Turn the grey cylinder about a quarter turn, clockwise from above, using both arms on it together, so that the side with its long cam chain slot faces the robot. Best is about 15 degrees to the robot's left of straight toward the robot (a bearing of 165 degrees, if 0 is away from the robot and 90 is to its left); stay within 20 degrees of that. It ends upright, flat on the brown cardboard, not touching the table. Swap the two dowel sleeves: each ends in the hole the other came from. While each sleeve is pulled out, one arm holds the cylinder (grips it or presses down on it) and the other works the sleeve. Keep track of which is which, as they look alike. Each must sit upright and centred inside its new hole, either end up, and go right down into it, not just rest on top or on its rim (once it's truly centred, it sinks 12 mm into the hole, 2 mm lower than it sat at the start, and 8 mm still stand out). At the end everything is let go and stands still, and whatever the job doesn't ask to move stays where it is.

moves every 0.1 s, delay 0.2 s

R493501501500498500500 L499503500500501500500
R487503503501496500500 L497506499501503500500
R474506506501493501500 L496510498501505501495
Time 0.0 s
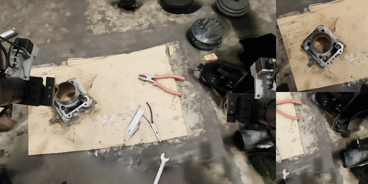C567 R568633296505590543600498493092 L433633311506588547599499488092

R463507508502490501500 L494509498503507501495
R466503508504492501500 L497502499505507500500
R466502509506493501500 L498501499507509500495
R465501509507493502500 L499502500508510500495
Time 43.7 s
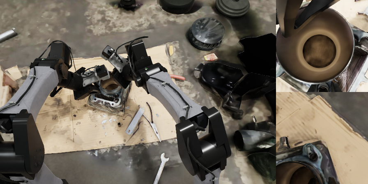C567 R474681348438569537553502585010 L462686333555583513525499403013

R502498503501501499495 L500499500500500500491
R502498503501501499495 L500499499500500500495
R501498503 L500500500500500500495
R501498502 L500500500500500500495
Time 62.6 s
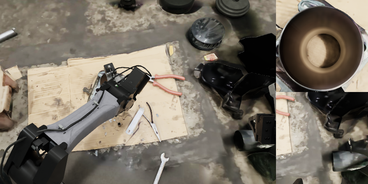C567 R581642289499586552600501500049 L478686328479586547593502537025

L503473483504513499500
L504476477505519499500
L505487470503524499500
L507495469503527500500
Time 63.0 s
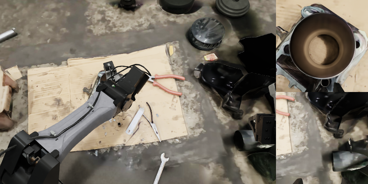C567 R581642289499586552600501500049 L478680325483585550596502529025

L511496473504529498500
L513494476506530497505
L515492477506530496505
L516492477506531495500
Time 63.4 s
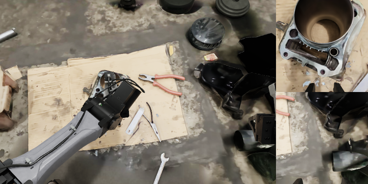C567 R581642289500586552600501500049 L476680314494586551600504504027

L516493476506531495500
L515499477506529495500
L516503479506528495500
L516513485506522496500
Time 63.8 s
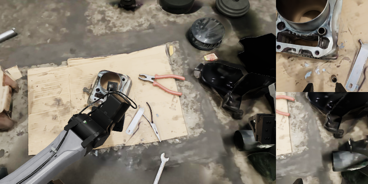C567 R581642289500586552600501500049 L477679306510585551597503477029

L515518491506516495500
L515518496506511495500
L514513501506508494500
L514507505507505493500
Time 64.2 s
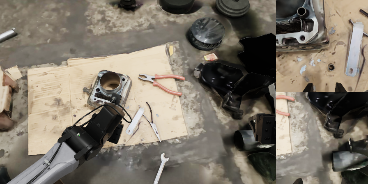C567 R581642289500586552600501500049 L477687300516586548592504461029

L513506505506504493500
L512507504505503494500
L510508503504503495500
L509508503504502495500
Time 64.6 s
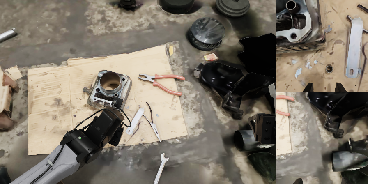C567 R581642289500586552600501500049 L478690301519584550591503459029

L509508502504502495500
L509509502503502495500
L509506502503502495500
L508503502503502496500
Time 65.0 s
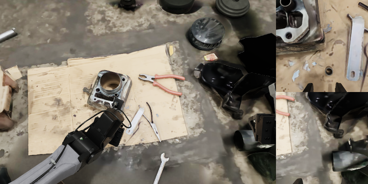C567 R581642289500586552600501500049 L478693301520584550591503459029

L508500502504502496500
L507500501503501496500
L507501501503501496500
L507501500503502496500
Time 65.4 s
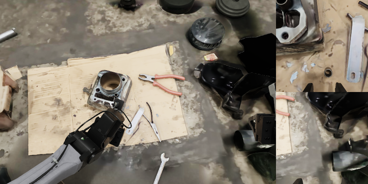C567 R581642289500586552600501500049 L479693301520584550591503458029

L507500500503501496500
L506498501502501496500
L505496503502500497500
L503496502
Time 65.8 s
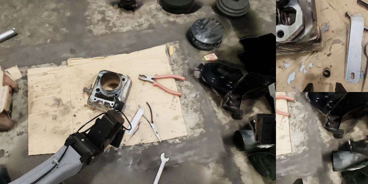C567 R581642289500586552600501500049 L480694301522583551590502457029

L501498501
hold
hold
hold
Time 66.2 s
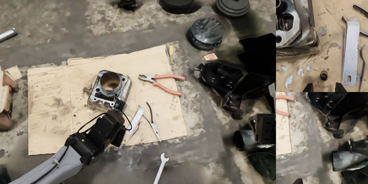C567 R581642289500586552600501500049 L481694302524582552590501457029

L502501503501500499500
L504503507
L505508509501500498500
L504513509
L502513507
L500512504
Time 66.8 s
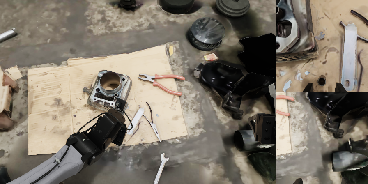C567 R581642289500586552600501500049 L483694303526581553590500456029

L499511504
L497513502
L496514501499499502500
L495514501498499503500
